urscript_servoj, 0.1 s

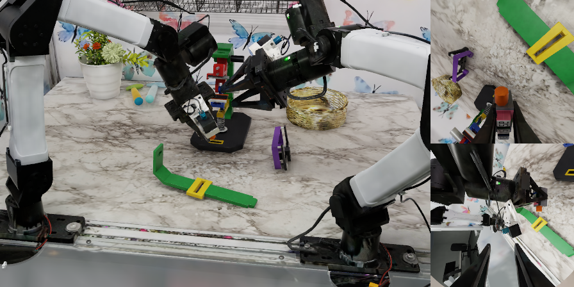R joints 33 54 46 -32 -41 39, 156 -64 239, 11 88 -47, 34 -48 -81, 38. L joints -47 98 71 -39 7 103, 257 3 106, 18 -37 -91, -44 80 -42, 22. Camera -722 -154 617, 87 12 -48, 14 -99 0
servoj([0.5695, 0.9358, 0.8105, -0.5645, -0.7206, 0.6828]) # right
rq_move(151) # right
servoj([-0.8236, 1.7049, 1.2411, -0.6887, 0.1274, 1.7929]) # left
rq_move(195) # left

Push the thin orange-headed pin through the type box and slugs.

servoj([0.6053, 0.8569, 0.8494, -0.7278, -0.7103, 0.7253]) # right
rq_move(150) # right
servoj([-0.8868, 1.9553, 1.4610, -0.8902, 0.0427, 1.7282]) # left
rq_move(224) # left
